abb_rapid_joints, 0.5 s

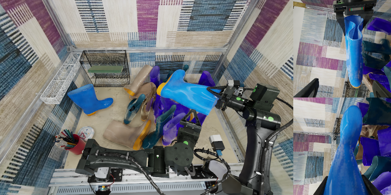R joints -22 60 88 -52 -65 56, 258 -241 445, 69 70 -19, 0 -27 -96, 49. L joints -97 93 93 11 -71 93, 118 -118 455, 90 -43 4, -2 -14 -99, 81. Camera -116 62 876, 63 -2 -77, -3 -100 0
T_ROB_R: MoveAbsJ [-22.2,60.1,87.8,-52.2,-65.2,56.1], vmax, fine, tool0;
T_ROB_R: g_MoveTo 48.5;
T_ROB_L: MoveAbsJ [-96.7,93.4,92.6,11.1,-70.9,92.5], vmax, fine, tool0;
T_ROB_L: g_MoveTo 81.1;

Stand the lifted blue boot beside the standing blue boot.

T_ROB_R: MoveAbsJ [-22.3,59.2,89.2,-48.4,-68.4,56.0], vmax, fine, tool0;
T_ROB_R: g_MoveTo 8.2;
T_ROB_L: MoveAbsJ [-97.0,94.0,92.4,12.4,-70.7,93.1], vmax, fine, tool0;
T_ROB_L: g_MoveTo 80.5;
